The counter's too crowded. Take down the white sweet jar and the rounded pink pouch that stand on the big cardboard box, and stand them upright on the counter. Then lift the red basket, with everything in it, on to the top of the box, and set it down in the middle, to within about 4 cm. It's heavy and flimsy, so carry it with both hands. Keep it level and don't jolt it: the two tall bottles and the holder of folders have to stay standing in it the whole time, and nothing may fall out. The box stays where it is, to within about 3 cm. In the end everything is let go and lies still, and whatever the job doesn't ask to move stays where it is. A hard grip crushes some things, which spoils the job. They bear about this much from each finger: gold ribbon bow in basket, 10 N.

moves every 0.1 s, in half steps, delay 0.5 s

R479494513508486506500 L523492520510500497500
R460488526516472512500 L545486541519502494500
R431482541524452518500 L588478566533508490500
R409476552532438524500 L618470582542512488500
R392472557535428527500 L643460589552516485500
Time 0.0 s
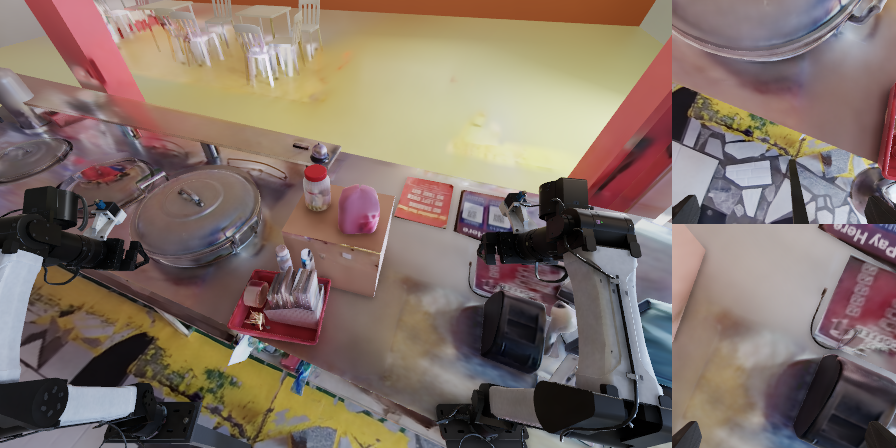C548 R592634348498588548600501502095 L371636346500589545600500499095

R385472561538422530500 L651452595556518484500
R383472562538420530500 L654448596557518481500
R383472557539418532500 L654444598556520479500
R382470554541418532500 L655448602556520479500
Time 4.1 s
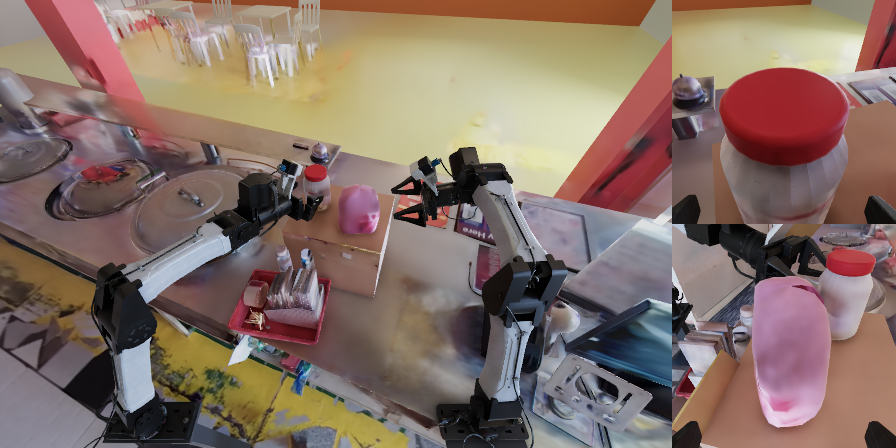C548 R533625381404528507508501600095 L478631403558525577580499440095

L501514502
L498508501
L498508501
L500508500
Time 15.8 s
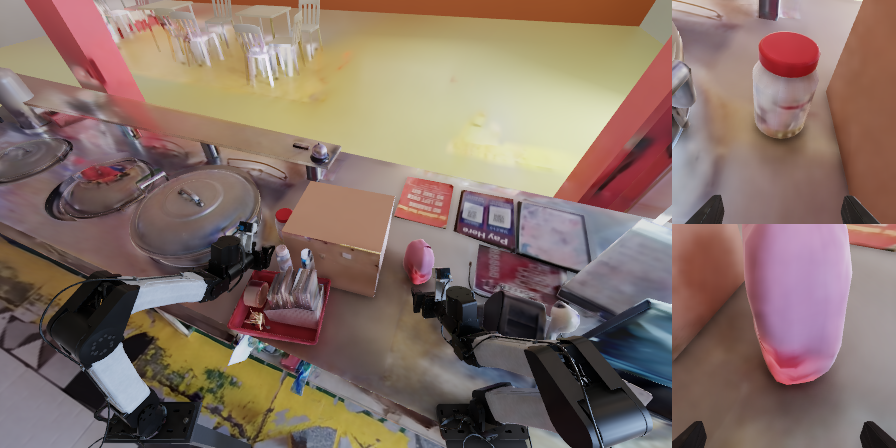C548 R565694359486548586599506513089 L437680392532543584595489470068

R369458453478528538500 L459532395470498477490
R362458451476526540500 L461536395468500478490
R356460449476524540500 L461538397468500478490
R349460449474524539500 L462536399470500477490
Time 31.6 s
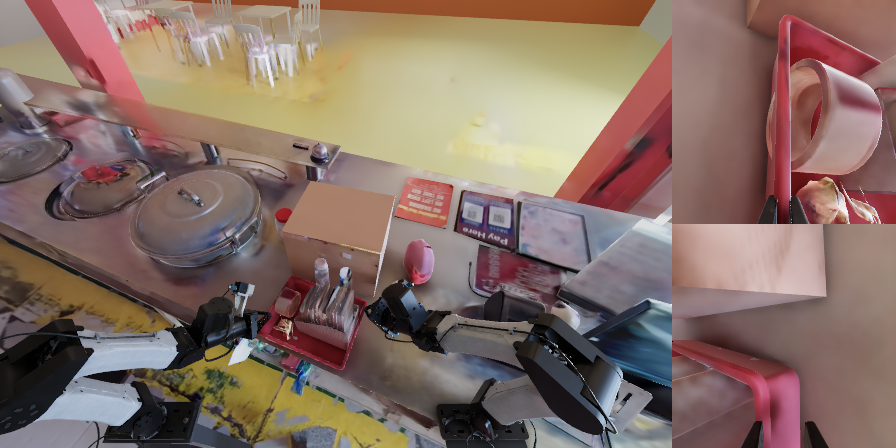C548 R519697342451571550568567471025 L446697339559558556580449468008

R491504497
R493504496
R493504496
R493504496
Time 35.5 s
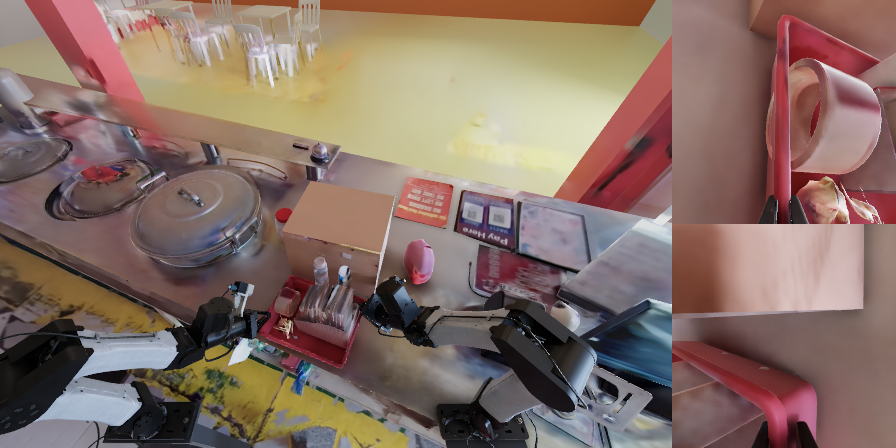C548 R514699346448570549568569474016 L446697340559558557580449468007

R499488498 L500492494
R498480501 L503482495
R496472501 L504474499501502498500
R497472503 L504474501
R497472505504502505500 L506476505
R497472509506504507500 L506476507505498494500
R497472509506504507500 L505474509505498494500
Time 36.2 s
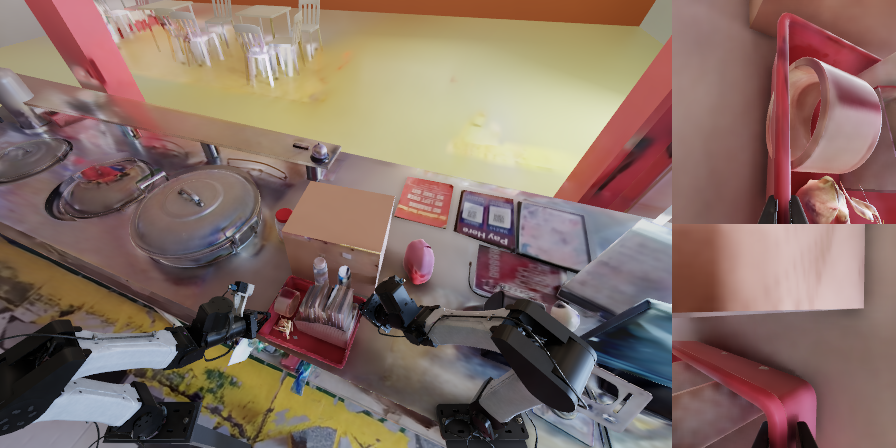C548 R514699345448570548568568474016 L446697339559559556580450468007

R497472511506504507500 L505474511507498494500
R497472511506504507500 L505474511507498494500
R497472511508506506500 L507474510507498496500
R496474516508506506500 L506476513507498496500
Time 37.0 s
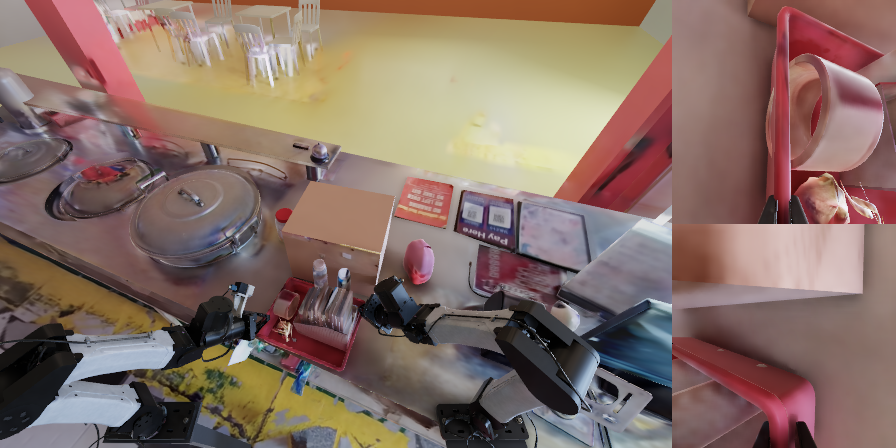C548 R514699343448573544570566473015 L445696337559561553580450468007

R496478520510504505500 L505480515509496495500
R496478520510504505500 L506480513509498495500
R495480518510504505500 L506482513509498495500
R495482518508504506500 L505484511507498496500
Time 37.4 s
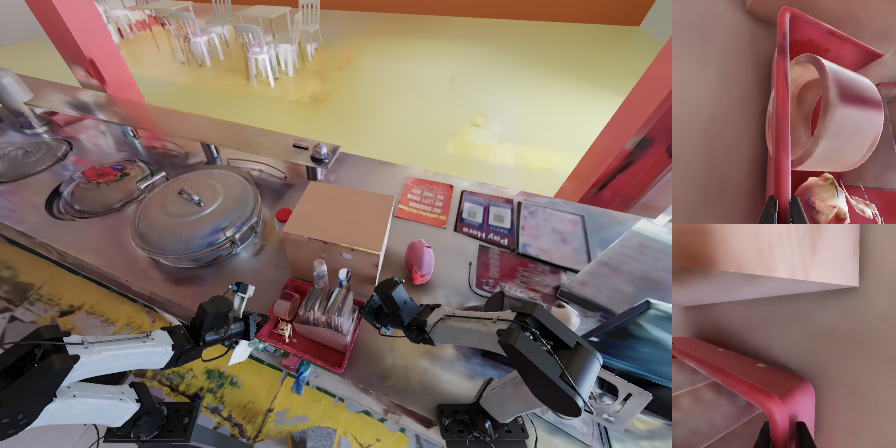C548 R514699343448573544570566472014 L446696337559562552580449468007

R494484514507502504500 L505486509505498496500
R495488510506502505500 L504488507503498495500
R494490508 L504490505
R493492506 L505492503
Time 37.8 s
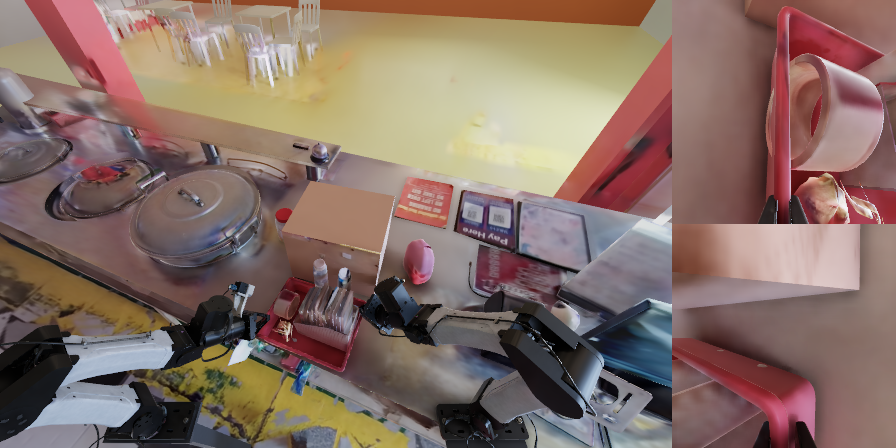C548 R514698343448573545570566472014 L446696337559561552580450468007

R495494504 L504494501
R494496502 L504494501
R494496500 L504496499
R496496499 L504496499
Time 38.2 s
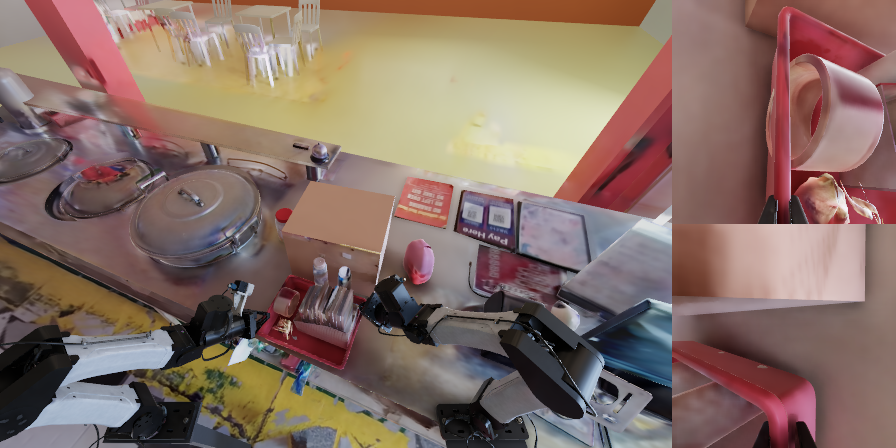C548 R514697345449571548569567473015 L446695338559560555581450468007

R496498499 L504496501
R497496497498498501500 L501498498498500499500
R500496494496498499500 L498498494496500501500
R501486489493498498500 L495488491493500504500
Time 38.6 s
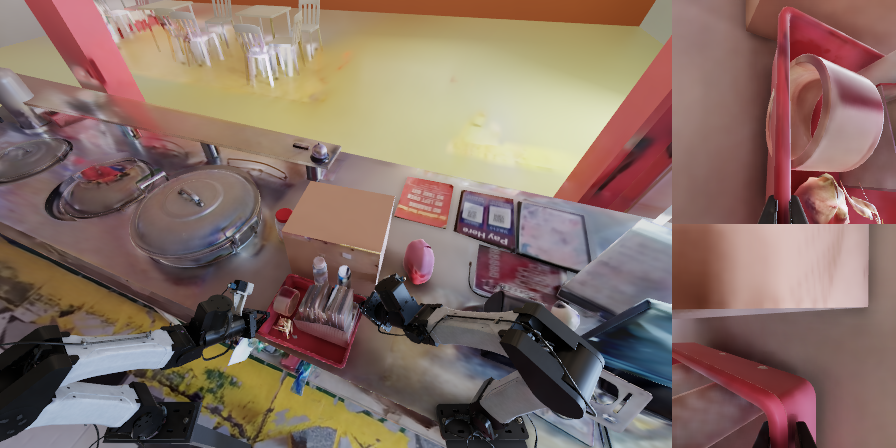C548 R514697346449570549568568474015 L446694339559559555581450468007

R504478484491498497500 L492482488491502505500
R508464479488498495500 L491466484490502507500
R512456476488498493500 L490458482488502508500
R513442473485498492500 L490442480486502510500
R516434468485498492500 L491434478486502510500
R515422466483496491500 L491422476486502510500
R517416466483496491500 L491416476486500510500
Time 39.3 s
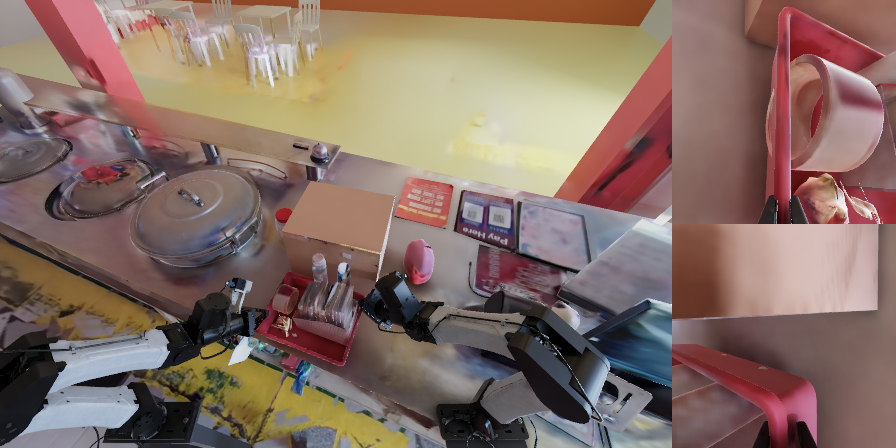C548 R514693346448570550568569474015 L445690339558559556581450469007

R516410464483496491500 L491408478486500510500
R516408464483496491500 L493404477488500510500
R516406464485494490500 L496402478488500510500
R515406464485494492500 L498402480490500509500
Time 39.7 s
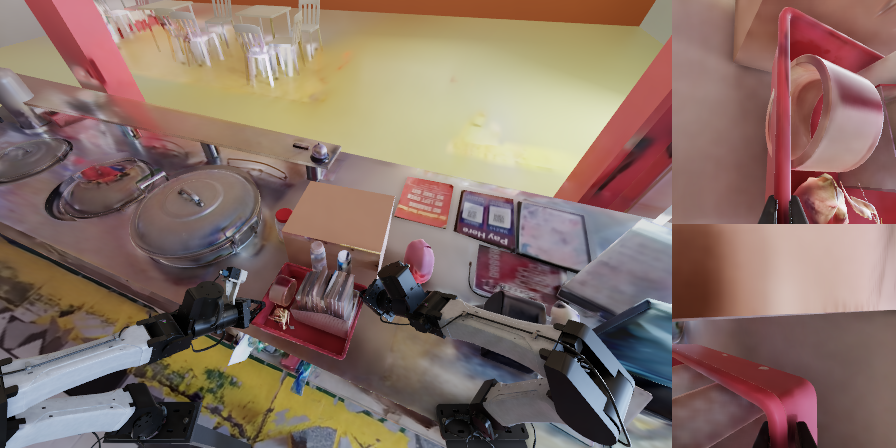C548 R514681346448569550567569474015 L446679339558559556581450469007

R514412471485492492500 L502406485490500509500
R515422475485492492500 L508416491490502509500
R516438485485492492500 L514434504490502509500
R511458495483490491500 L516450512490502509500
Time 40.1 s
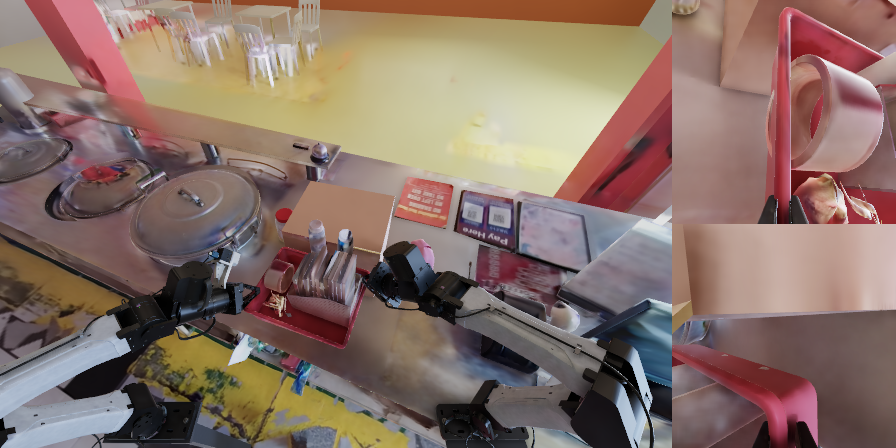C548 R515659346448569550567570474015 L446656338559559556580449469008

R509480508481488491500 L519470522490502509500
R508492519483486492500 L523478529490502509500
R507506529484486494500 L529492541492504509500
R507514538486486494500 L531502549494506508500
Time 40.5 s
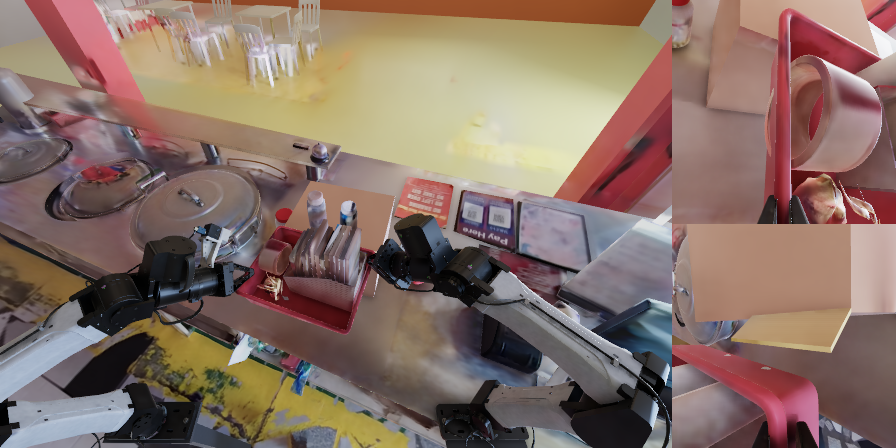C548 R516639345447566552565572475015 L448637338560556557579449468008

R509524545486486494500 L534512559495506506500
R508530550488484495500 L535518563496506507500
R512530555488484495500 L537522570498506507500
R516530560490484495500 L539522574500506506500
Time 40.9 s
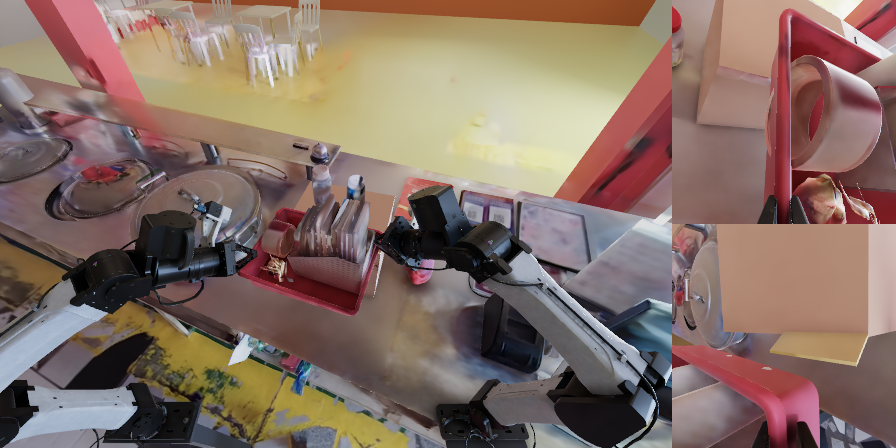C548 R521625350447566553565572476016 L452624343560556558579448468008

R514528563491484497500 L537522577500506506500
R512530563489484497500 L538522579498506509500
R514530561487484498500 L535524577497508509500
R511532559487484500500 L533526576497508509500
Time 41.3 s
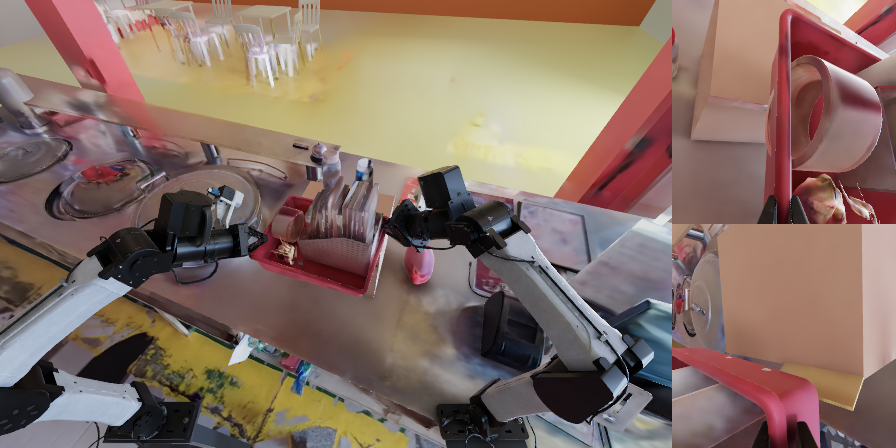C548 R525624359448567553565572475016 L456622351560556557579447469008

R507538552484484501500 L528530567495508510500
R505540546482482501500 L524532562493508511500
R502540541482482501500 L522532554491506511500
R500542535482482501500 L521534550491508511500
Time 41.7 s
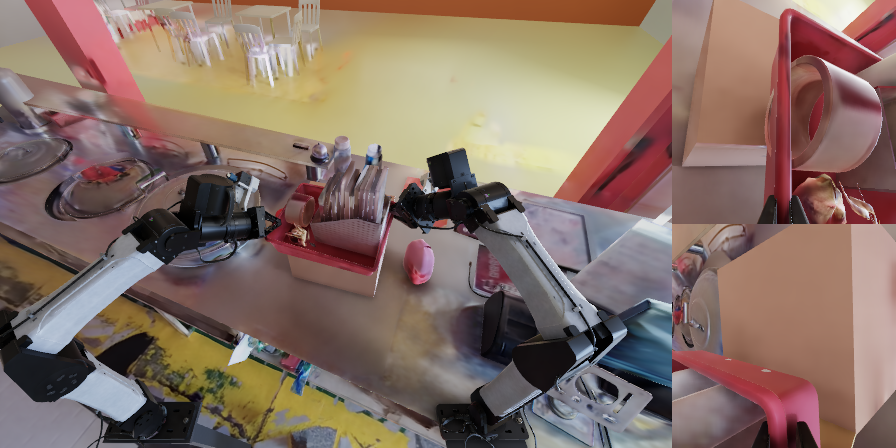C548 R532623374450567555566571475016 L463623366560555558579447469008

R498548528482484501500 L517540543491508511500
R494550523480484502500 L515544537491508511500
R489558520480482504500 L512550532491508511500
R489564520481482506500 L511554530491506511500
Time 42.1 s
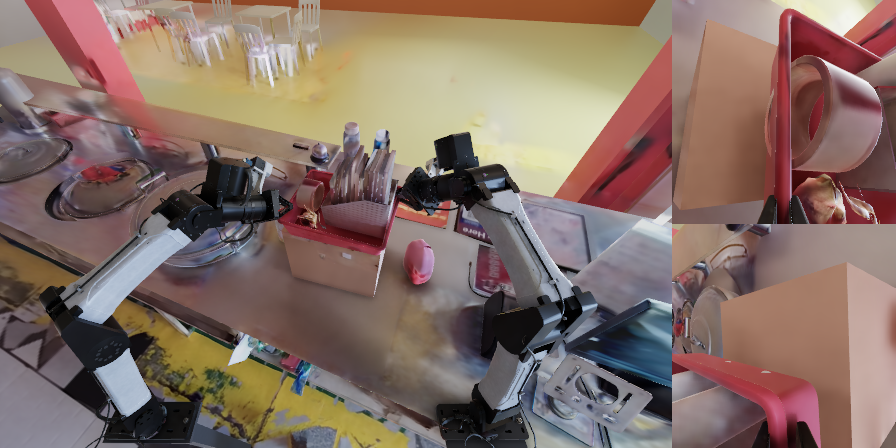C548 R537623387451566557566571475016 L468622379560554559579447469008

R485572513481482506500 L510560526490508509500
R485574513481482506500 L509562524490508509500
R481576512483482507500 L507562523492506509500
R479578513483482507500 L505564524493506511500
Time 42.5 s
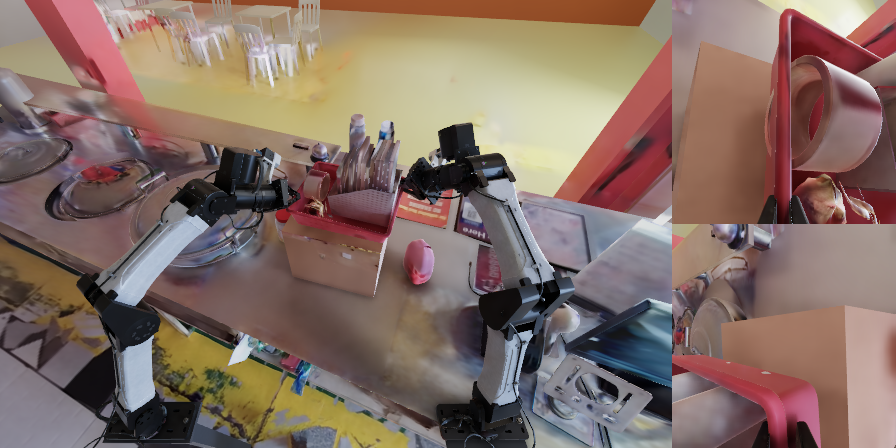C548 R540623396452565558566571475016 L472622388560554560579447469008

R480580510483482507500 L504566522493506511500
R479578508483484507500 L504566520495506510500
R478576502483484507500 L503562516495506510500
R479576498483484507500 L501562512495506510500
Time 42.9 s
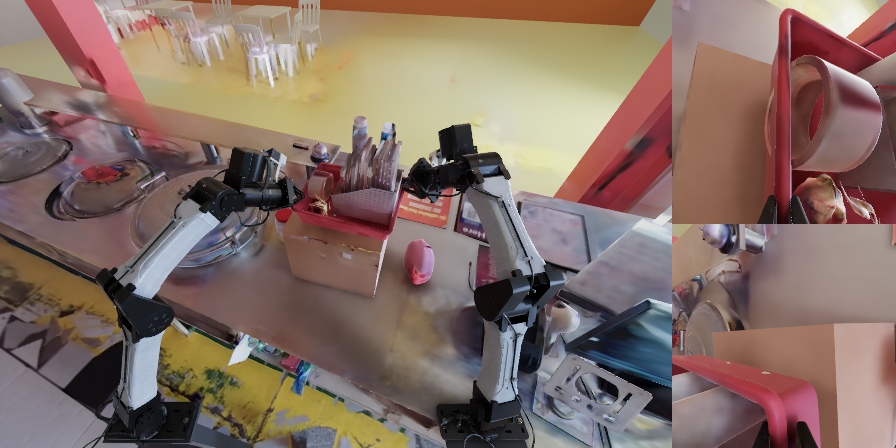C548 R542627401452567557567570474016 L474627392560555558579447469008

R479568492483484507500 L500556508495508510500
R481558487483484505500 L501550504494508508500
R482544482485486505500 L502540501496508507500
R482540482485486506500 L502536501496508507500
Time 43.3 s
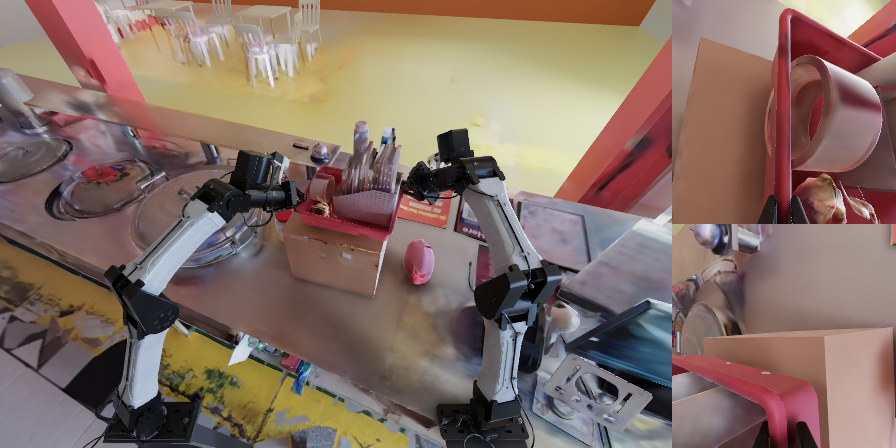C548 R543632403451567556566570473015 L474631395559556558579447470008

R480540481485486506500 L502534499496508507500
R480540481485486506500 L502534499496508507500
R482540480483486505500 L502534499496508507500
R482536480485486505500 L502534499496508507500
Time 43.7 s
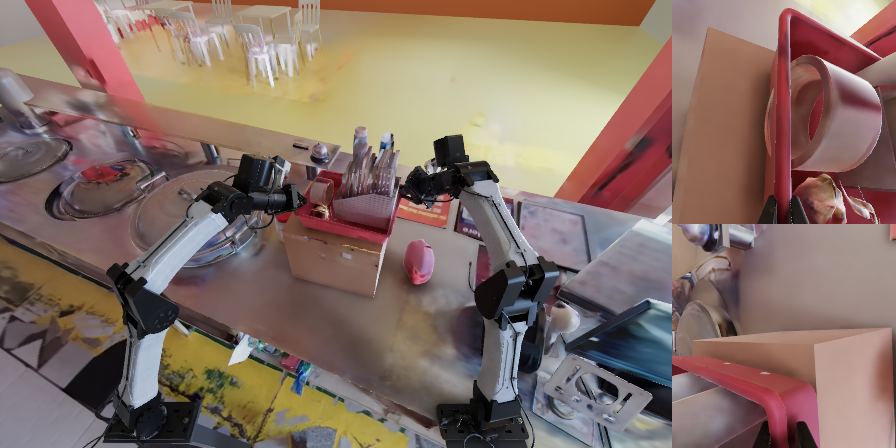C548 R543637405451568554566570473015 L474635396558558557580447472008

R484532480485488505500 L502532499496508507500
R484530482485490505500 L502530499498506507500
R485528484487492504500 L504526499498506507500
R485520486488492503500 L503518497497504505500
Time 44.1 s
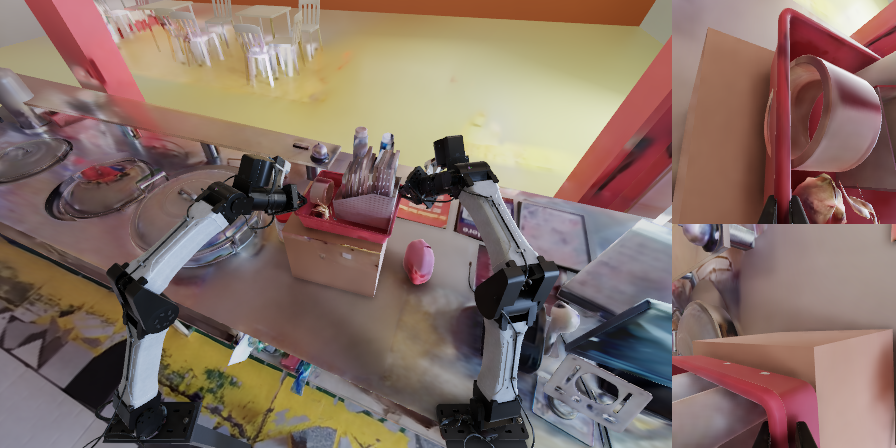C548 R543637405450568554566570473015 L474635396558558557580447472008

R485516486490494503500 L503514497
R486514487490494503500 L503514497
R490512488492496502500 L503512497
R490512488492498502500 L503512497
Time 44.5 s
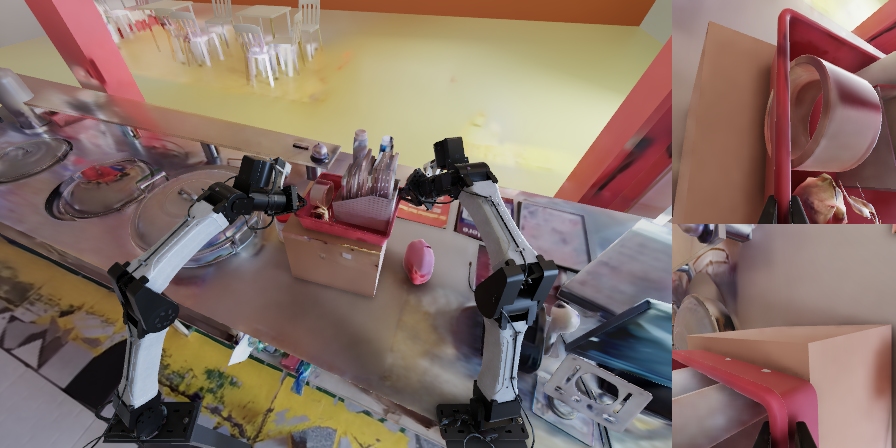C548 R542639404449569551566570473015 L474637396559559556580448471008

R490512488492498500500 L503512497
R491512490494498500500 L501510498
R491510490494498500500 L499510498
R493510490494498500500 L499510498
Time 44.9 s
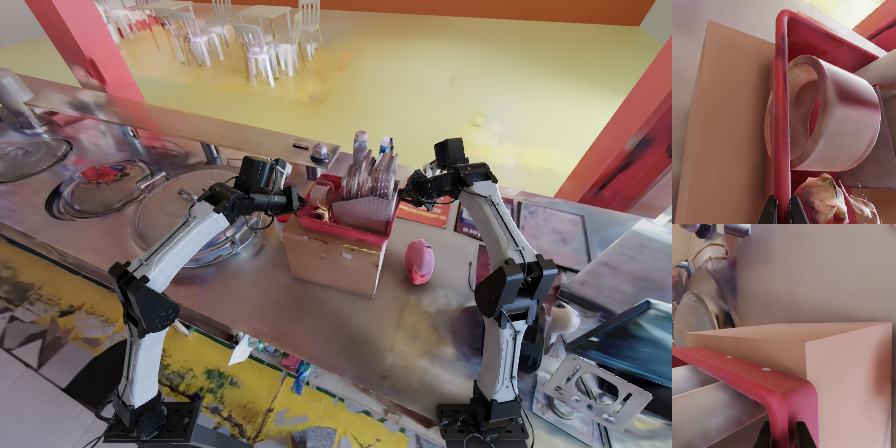C548 R542640404447569550566570473014 L474637396559559555580449470008

R493510490494498500500 L499510498
R493510490494498500500 L499510498
R493510492494498500500 L499510498
R493510492494498500500 L499510498
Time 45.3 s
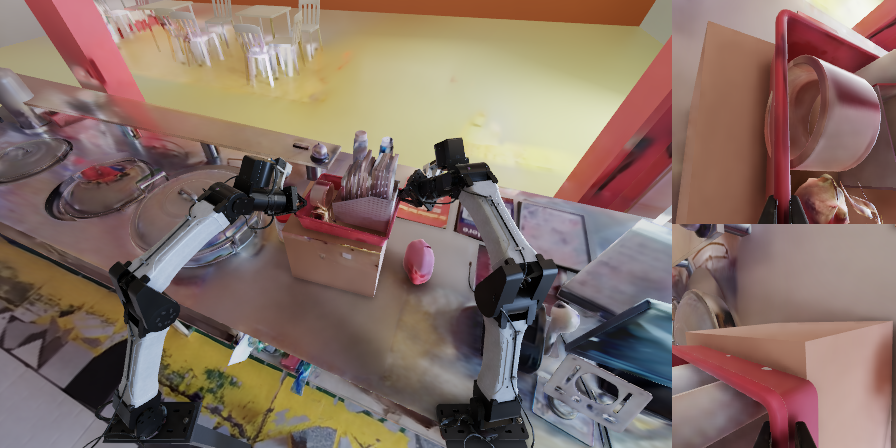C548 R542640404447569550566570473014 L474637397559559555580449469008

R493510492 L499510498
R493510492 L499508498
R493510492 L499508498
R500506494498498501515 L496506499498500501519
R508500493500498500515 L492504500496502501519
R521492487499500498510 L480492497497500503513
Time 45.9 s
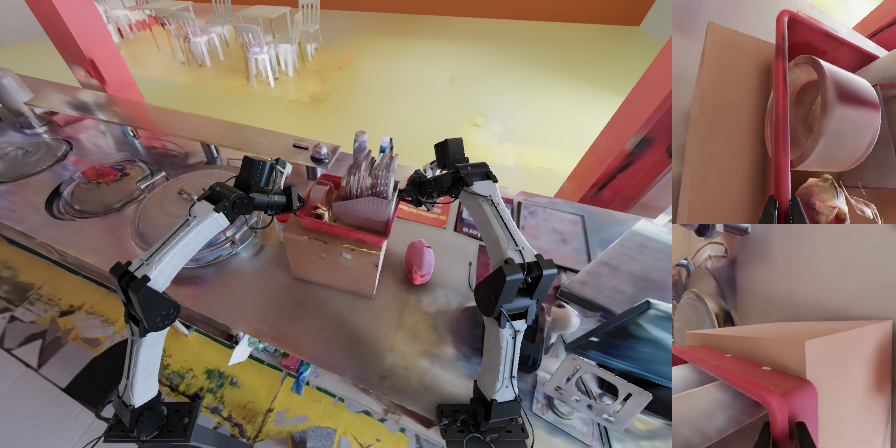C548 R542640404447569550566570473014 L474637397559559555580449469008

R543482489502504493500 L469480495
R557468481504506493500 L456466484
R572452477507508489500 L446454479501498504500
R586436474513510488500 L433448464
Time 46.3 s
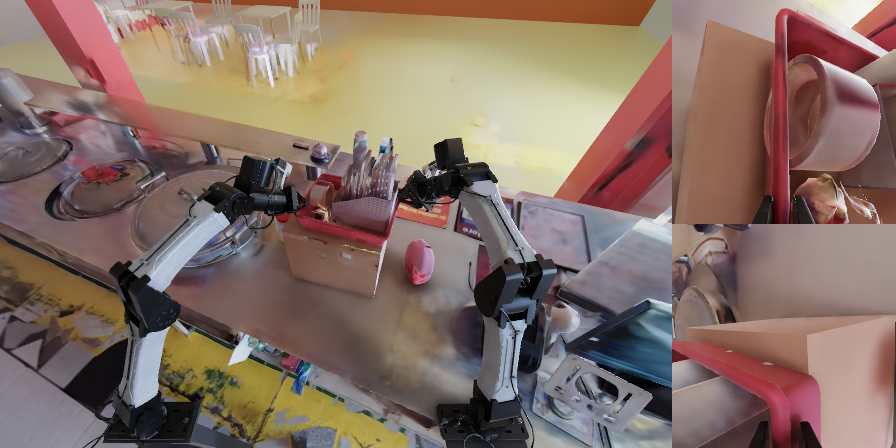C548 R541640403445569547565571473024 L474638396559559554580448469019

R594418472517510487500 L425432445507498502500
R597418484523514485500 L429426437509498502500
R592428494524514482500 L439428443511498501500
R576458503520514482500 L457448467511498501500
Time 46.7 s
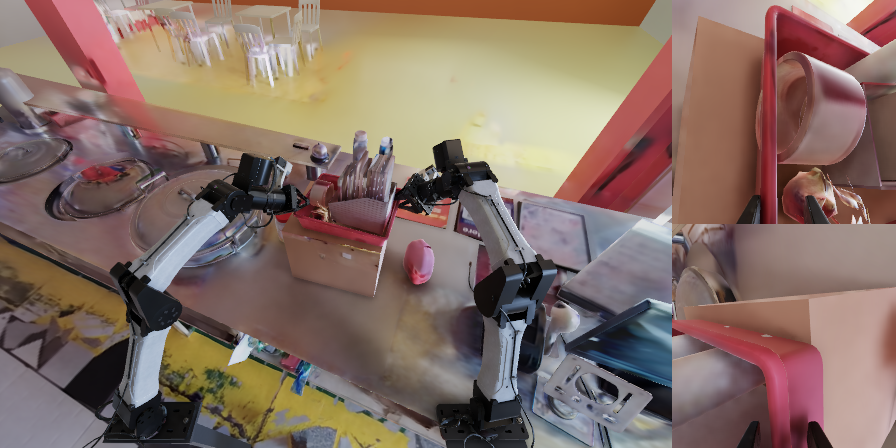C548 R539640398440570540563571470028 L474636395561560552579447469025

R566476512517514480500 L468476482506498505500
R561488515515514481500 L476490495504498505500
R560488520515514481500 L476490497504498505500
R561488522517514480500 L476490497504498505500
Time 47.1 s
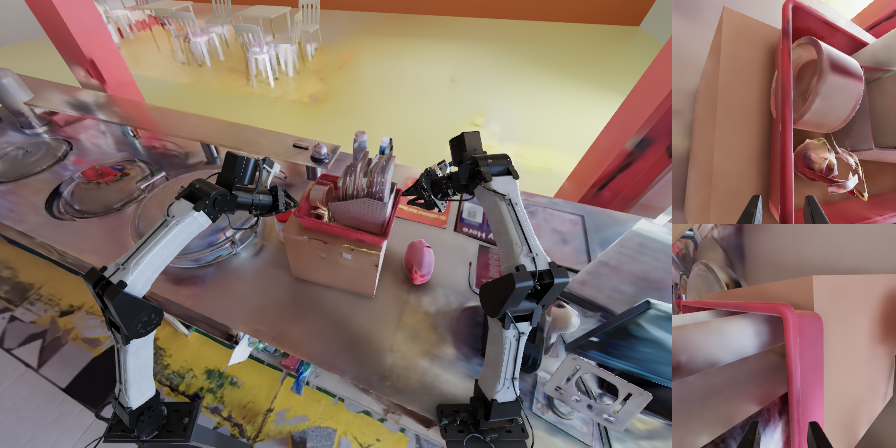C548 R544632393438568539562573471029 L467633390560562551579447471025

R559488522518516482500 L476492497506498505500
R554492521514516483500 L478490496504498505500
R541494519512512484500 L484488494503498503500
R525496515509508487500 L488482495505498503500
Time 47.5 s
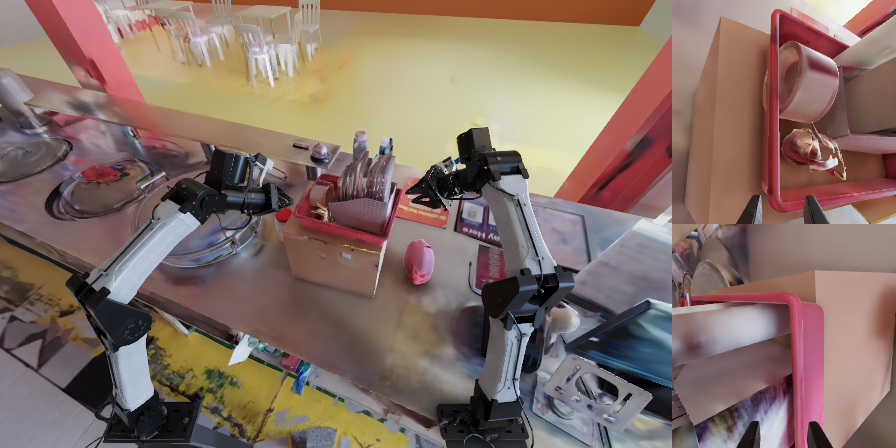C548 R546628390438567540562574472029 L465627386561559552578446469025

R516500512505506490500 L493482496506498500500
R509504510503504495500 L495484497
R504504507 L498492501
R501504504 L501504504
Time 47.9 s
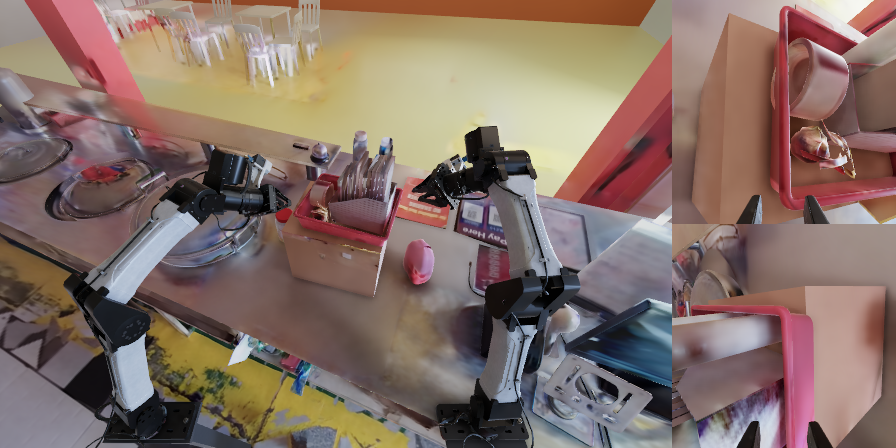C548 R551626392441567545563573473029 L463628386560561552579447470025

R500504500 L504512507
R499504498 L504512507
R499504498 L506510507
R499504498 L506510505
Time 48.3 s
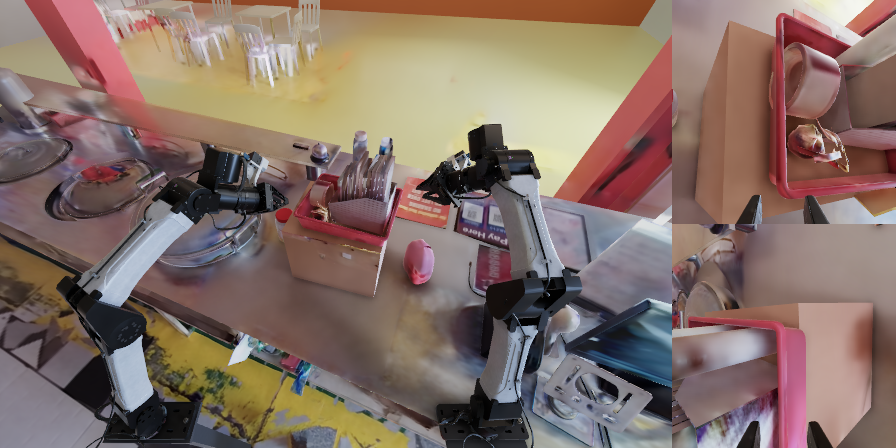C548 R553626393445568549566571474029 L462625385560559554579448468025

R498504499 L504510505
R498504499 L504512505
R498504499 L503510503
R498504499 L503510503
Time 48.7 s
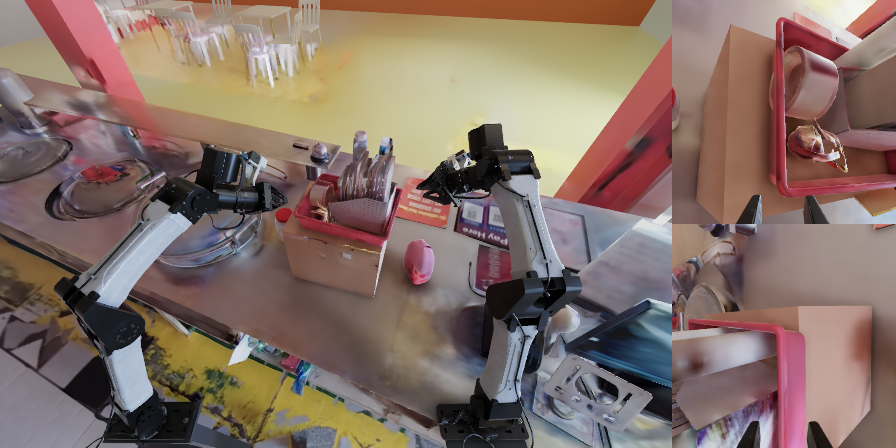C548 R553626393446568549566571474029 L461625385560559554580448468025

L503510503
R498496499 L502508501
R498496499 L502508501
R498496499
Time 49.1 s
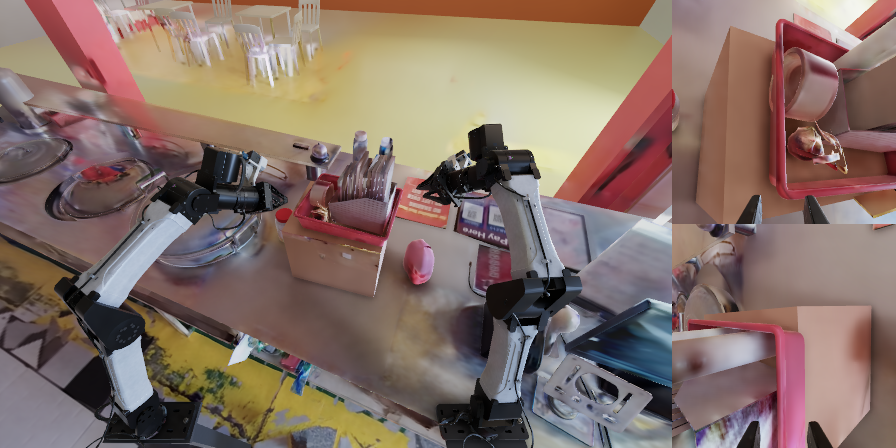C548 R554626393446568549566571474029 L462625385560558555580448468025

R498496501
hold
hold
hold
